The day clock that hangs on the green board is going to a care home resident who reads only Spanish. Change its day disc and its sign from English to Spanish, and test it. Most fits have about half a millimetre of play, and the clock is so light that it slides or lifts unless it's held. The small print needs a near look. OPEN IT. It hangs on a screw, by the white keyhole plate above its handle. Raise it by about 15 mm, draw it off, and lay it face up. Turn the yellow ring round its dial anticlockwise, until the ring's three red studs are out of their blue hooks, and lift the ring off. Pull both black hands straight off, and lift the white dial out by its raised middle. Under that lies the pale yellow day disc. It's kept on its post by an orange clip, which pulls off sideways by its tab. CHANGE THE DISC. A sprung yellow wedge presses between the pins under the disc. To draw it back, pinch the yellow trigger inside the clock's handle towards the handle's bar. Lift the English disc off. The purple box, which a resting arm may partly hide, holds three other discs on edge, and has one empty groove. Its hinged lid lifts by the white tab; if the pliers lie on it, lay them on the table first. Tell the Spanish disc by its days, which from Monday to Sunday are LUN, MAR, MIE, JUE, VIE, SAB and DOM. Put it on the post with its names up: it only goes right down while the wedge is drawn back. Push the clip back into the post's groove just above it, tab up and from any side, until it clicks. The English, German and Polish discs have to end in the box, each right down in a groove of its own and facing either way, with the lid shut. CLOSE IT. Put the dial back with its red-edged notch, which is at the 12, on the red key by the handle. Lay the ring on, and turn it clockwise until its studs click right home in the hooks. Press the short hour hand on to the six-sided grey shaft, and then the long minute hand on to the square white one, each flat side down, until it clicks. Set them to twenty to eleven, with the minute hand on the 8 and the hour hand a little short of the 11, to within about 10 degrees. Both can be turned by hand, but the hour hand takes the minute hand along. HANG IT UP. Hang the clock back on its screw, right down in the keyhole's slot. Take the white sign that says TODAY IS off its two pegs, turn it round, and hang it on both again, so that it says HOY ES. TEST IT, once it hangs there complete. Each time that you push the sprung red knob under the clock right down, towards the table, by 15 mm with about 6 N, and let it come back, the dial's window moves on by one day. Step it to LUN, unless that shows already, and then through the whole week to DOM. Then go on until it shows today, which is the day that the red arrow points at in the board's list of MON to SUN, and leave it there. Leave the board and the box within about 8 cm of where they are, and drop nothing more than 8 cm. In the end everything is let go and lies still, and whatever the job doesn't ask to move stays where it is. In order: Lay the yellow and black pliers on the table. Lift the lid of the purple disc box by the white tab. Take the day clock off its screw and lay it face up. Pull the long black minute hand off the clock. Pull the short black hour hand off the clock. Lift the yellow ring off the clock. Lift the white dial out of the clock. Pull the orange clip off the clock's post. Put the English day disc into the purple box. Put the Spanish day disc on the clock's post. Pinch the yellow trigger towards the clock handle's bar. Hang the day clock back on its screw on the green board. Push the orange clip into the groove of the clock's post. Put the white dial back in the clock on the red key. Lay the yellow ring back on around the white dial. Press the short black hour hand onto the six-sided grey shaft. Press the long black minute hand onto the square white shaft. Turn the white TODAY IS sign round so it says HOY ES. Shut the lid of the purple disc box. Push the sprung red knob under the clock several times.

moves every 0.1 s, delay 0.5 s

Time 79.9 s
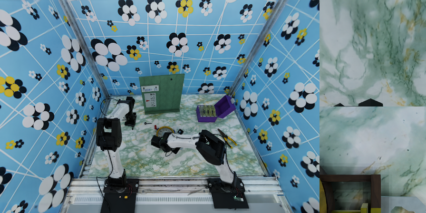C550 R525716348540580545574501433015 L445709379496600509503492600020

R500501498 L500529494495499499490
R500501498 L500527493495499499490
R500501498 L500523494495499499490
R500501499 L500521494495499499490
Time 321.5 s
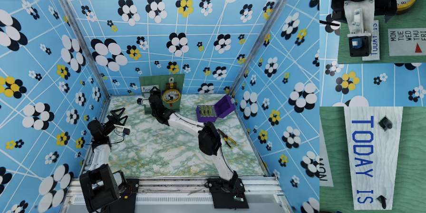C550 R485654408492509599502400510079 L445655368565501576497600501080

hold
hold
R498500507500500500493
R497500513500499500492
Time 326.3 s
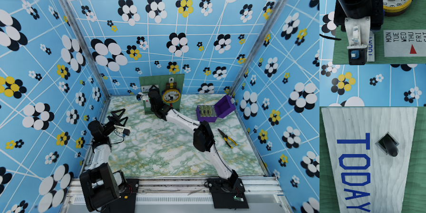C550 R483654417491509599502400509045 L445657368565503576498600498080

R517493460500488499490
R521493460501483499490
R516481464505478504490
R513460470509475510490
R511448472512473513490
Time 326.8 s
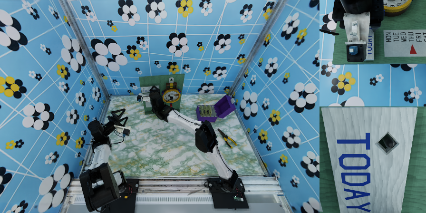C550 R483654414487508599503400508045 L445657368565503576498600498080

R509445474513471513490
R506451473513470512490
R505458473512469510490
R504462472512469509490
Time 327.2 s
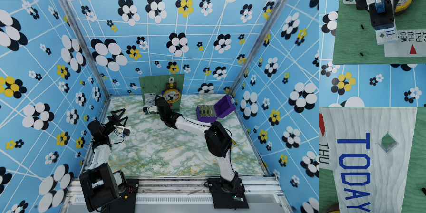C550 R491666402473520594492402519045 L445657368565503576498600498080

R503462471512469509490 L515499500500506500500
R503461469513470509490 L531498501500513500500
R500460472513475508490 L531498501500513500500
R501461471513475508490 L537498500500516500500
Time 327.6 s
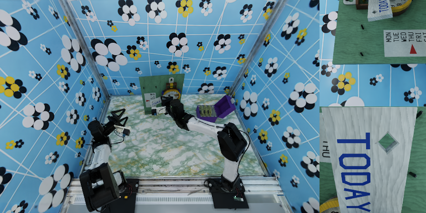C550 R498662396451517585494402517045 L445657368565503576498600498080

R502463471512475508490 L539497499501518500500
R503466473512478507490 L535497498501516500500
R505467473512478506490 L538496497502517500500
R505469470512476506490 L540495497502518500500
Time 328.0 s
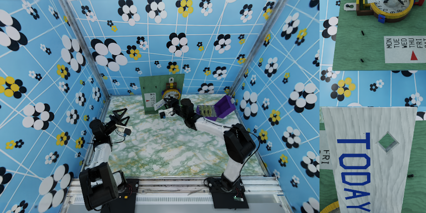C550 R503663392431515571495401516045 L450657368570503572498600498080

R505470472511479505490 L535495498502516500500
R507471472511478505490 L537495497502517500500
R507473469511476505490 L539495496502519500500
R506474472511479505490 L534495497502516500500
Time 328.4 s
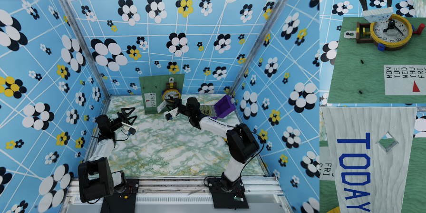C550 R505662389419512558496401515045 L460657369579503561498600497080

R507477472511478505490 L537496496501518500500
R507481470510476504490 L538496495501519500500
R506484474509479503490 L534497496501516500500
R507488476508479503490 L535498495501517500500
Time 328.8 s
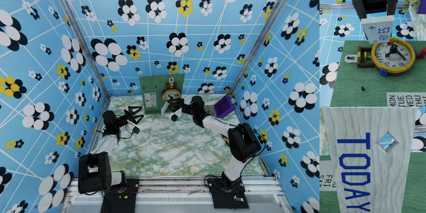C550 R509661385410508543497401513045 L470656370588503548498600498080

R506490478508479503490 L532498495501516500500
R506491480507480503490 L533498496501516500500
R504490484507485502490 L523499495500512500500
R500488486506490502490 L519500494500510500500
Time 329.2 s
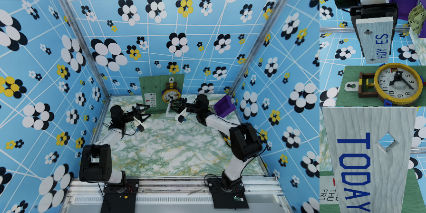C550 R513657379403503523499400509045 L484654370596502529498600499080

R498488489505493502490 L517500495500509500500
R498489493505496502490 L518501495500510500500
R498490495504497501490 L516501495499509501500
R498491496504498501490 L513501495499508501500
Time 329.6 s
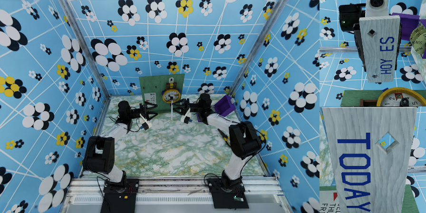C550 R517658376400501508500400507045 L493653371599502516498600500080

R498492497503499501490 L512502495499507501500
R498495498 L512504496499507501500
R499496498 L512507496498507501500
R500497499 L511506496499506501500
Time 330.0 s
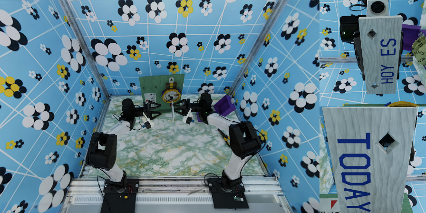C550 R518657373400500501500400505045 L499652371600502506498600501080

R500497499 L508505495499505500500
R500497499 L506505495499503500500
R500497499 L504504496
R500497499 L503504496
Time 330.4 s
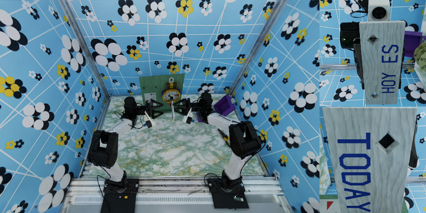C550 R518656373400499500501400503045 L502651371600502501498600502080

R500498499 L503504496
R500498499 L503504496
R500498499 L503504496
R500498499 L502504497
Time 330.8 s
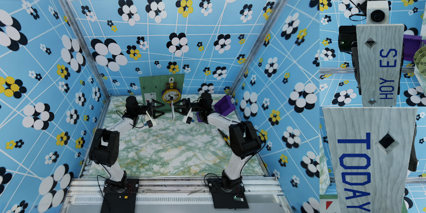C550 R518656373400499500501400503045 L503652371600502498498600502080

R500498499 L501504498
L500504499
L500504499
L500503499
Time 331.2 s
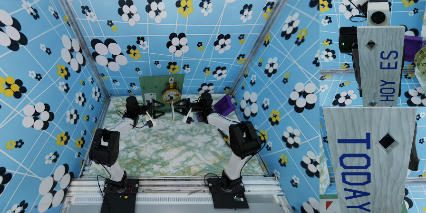C550 R518656373400499500501400503045 L504652370600502498498600502080

L500502500
hold
hold
L509502500
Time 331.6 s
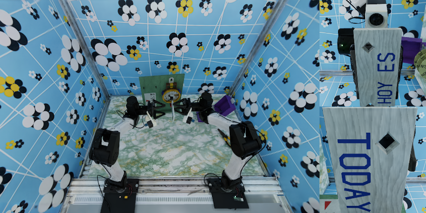C550 R518655373400499500501400502045 L504652370600502497498600502080

L517502500
L519502500
L517500503500499500500
L513497507
L512496508502497500500
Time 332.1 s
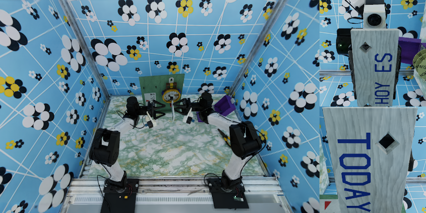C550 R518655373400499500501400502045 L504653369600502496498600501080

L511494508502497500500
L510492508503497500500
L509492508503497499500
L509492508503497499500
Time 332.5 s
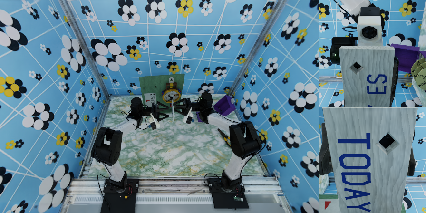C550 R518655373400499500501400502045 L510655367600503493497600499080

L508492507503497499500
L505490507504497499500
L503488507504497499500
L501489507504498499500
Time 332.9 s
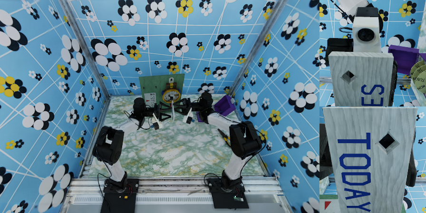C550 R518655373400499500501400502045 L513655367600503493497600498080

L501489507504498499500
L501490506504498499500
L501490506504498499500
L501492505503498500500
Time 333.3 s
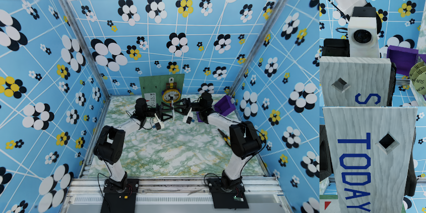C550 R518655373400499500501400502045 L516656367600503493497600497080

L500496504
L500499502
hold
hold
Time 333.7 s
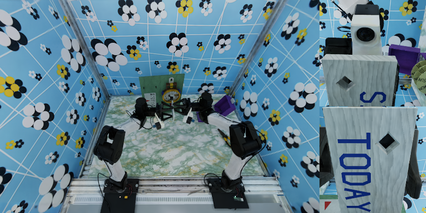C550 R518655373400499500501400502045 L516655368600503494497600498080

hold
hold
hold
L500498499501500499460
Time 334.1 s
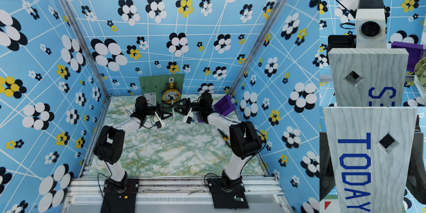C550 R518655373400499500501400502045 L516654369600503495497600500080

L500498499501500499460
L500498499501500499460
L499500499500500500460
L500500499500500500460
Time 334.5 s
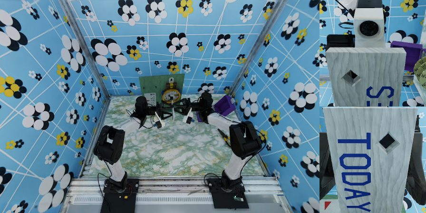C550 R518655373400499500501400502045 L516654369600503495497600500080

L500500499500500500460
hold
hold
hold
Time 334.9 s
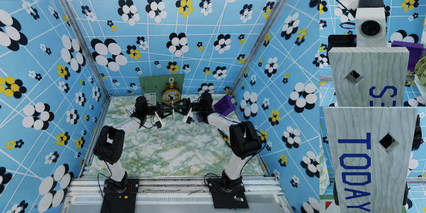C550 R518655373400499500501400503045 L516654369600503495497600501046

hold
R500500500500500500528
R500500500500500500528
R500500500500500500524
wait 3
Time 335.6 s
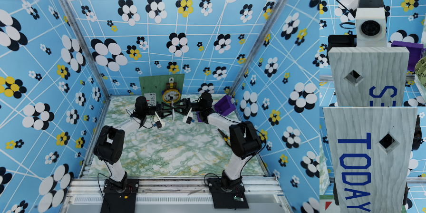C550 R518655373400499500501400503045 L516654369600503495497600501046

R515500500
R530500500498501501500
R533500500
R534500501493504504500
R529499499489506507500
R527499498484509510495 L493500505500493500490
R526494500483511512495 L487501510499485500490
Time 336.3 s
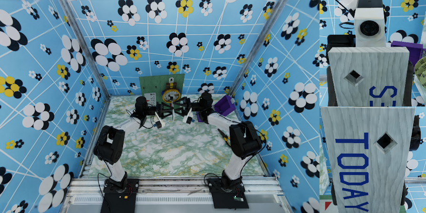C550 R518655373400499500501400502071 L516654369600503495497600500046

R527489504482514514494 L482501514499478500490
R527487506482516515500 L481499518500474500490
R528488508481516516495 L478498523501472500490
R529490509480517516500 L477500526501471500490
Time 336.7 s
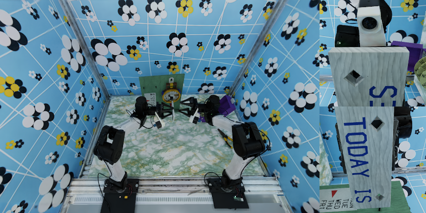C550 R527656373400496504504400508071 L516654369600503495497600500046

R530491511479517516495 L475501527500471500490
R530493511479518516500 L475501527500470500490
R531493511479518516500 L474499526501470500490
R533496512478518516500 L474499526501470500490
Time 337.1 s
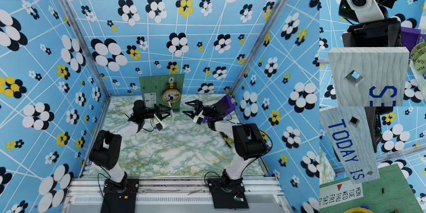C550 R535655372402487517518405527063 L513655370599504514496600498046

R535498512478518516495 L474499526500471500490
R536501513477518516495 L476500526500471500490
R538505513476518516494 L475501526500471500490
R539507514475518516500 L474501525499471500490
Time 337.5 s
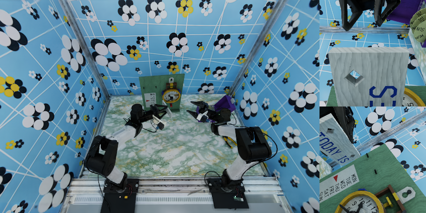C550 R542652372408479534534416541058 L507657376592505540496600496046

R542509514475518515495 L472501526499470500490
R543511513475517515500 L472500526500470500490
R545514512474517515500 L471499527500470499490
R546517511474517516500 L471500529500470499490
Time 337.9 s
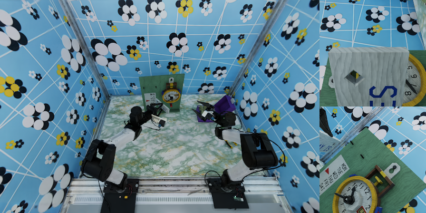C550 R550649373417475550551430550052 L500657382577506563496600495046

R548519510473517516495 L471501532500470499490
R550520509474517516495 L472500534500471499490
R552522509473516515495 L473496535501471499490
R552524508473516515500 L473493533502471498490
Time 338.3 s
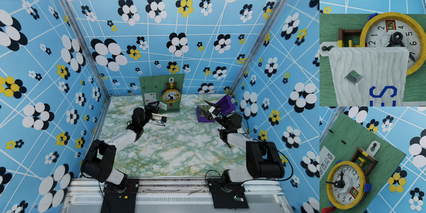C550 R560647375429477567567448553047 L494659388557508582496600492046

R552524507473515516500 L473493532502471498490
R551520506475515516500 L473496531502470498490
R551515506477515515494 L479495523502478498490
R550513505478514514494 L487495514502486498490
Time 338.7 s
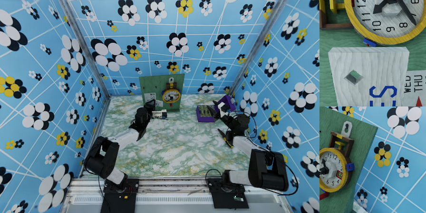C550 R574648377443483581581469550042 L486662396533512594497599489046

R534510504483510510500 L493494507502493498490
R534511502483509511500 L498492507502496498490
R537513502482510511500 L500492507502498498490
R546512502480513513495 L502492507503499498490
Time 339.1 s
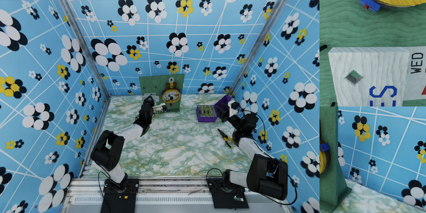C550 R590652379458497591591493541039 L480663404506512599499599488046

R549513502479514513495 L502494506
R534517502482509511500 L501498504
R534521501481509512500 L501497502
R537521501480510513500 L500494501
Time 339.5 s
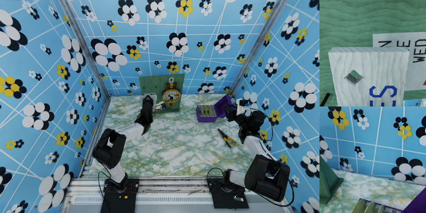C550 R600654381467508594594508532034 L477663405498512599500599488046

R542520507480511512495 L500493501
R539521511481511511495 L500495500
R525521508486508509500 L500498500
R514522511490505506500
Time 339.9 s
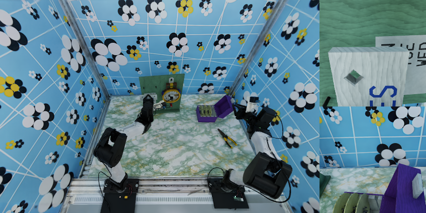C550 R615654382479521595596523516030 L477663407497512599500599488046

R508519513494503503500
R506514518496502501500
R505510518
R504506517
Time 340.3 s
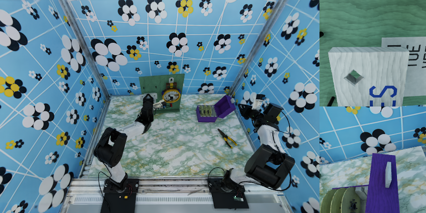C550 R627657385485534593594535502025 L477661407497510599501600490046

R505503515
R506502515
R506501515
R506500516502501498500
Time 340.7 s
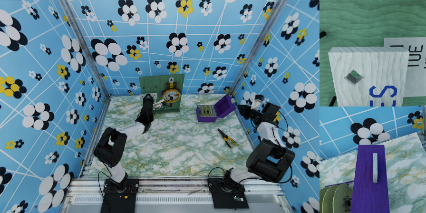C550 R629663387487541590592539496025 L477661407497509600502600491046

R505500515502501498500
R505499512502501498500
R506498509502501498500
R507497508503500497500
